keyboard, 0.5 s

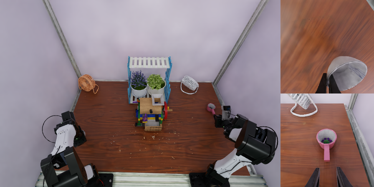R 518 829 482, -1 50 87, 100 0 1, 30. L -357 819 318, -11 98 15, -54 -18 82, 5. Camera 882, 0 77 63, 100 0 0

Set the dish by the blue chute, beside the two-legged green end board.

L> d85 r7 w57 e37 x5
